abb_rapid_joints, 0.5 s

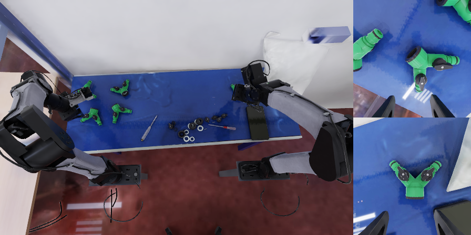R joints 16 86 51 -32 12 29, 322 -251 74, 40 -10 -91, -27 -96 -1, 64. L joints 35 99 69 -57 10 92, 270 469 76, 13 -11 -99, -84 -54 -4, 48. Camera -19 53 802, 32 -1 -95, -3 -100 0
T_ROB_R: MoveAbsJ [15.6,86.4,51.0,-32.3,12.4,29.0], vmax, fine, tool0;
T_ROB_R: g_MoveTo 63.9;
T_ROB_L: MoveAbsJ [35.0,98.9,68.8,-56.9,10.4,92.1], vmax, fine, tool0;
T_ROB_L: g_MoveTo 47.7;

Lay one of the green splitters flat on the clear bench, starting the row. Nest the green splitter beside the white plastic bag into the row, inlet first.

T_ROB_R: MoveAbsJ [16.1,87.0,50.4,-32.0,13.9,30.1], vmax, fine, tool0;
T_ROB_R: g_MoveTo 62.8;
T_ROB_L: MoveAbsJ [35.3,99.7,68.4,-58.4,10.3,92.6], vmax, fine, tool0;
T_ROB_L: g_MoveTo 46.9;
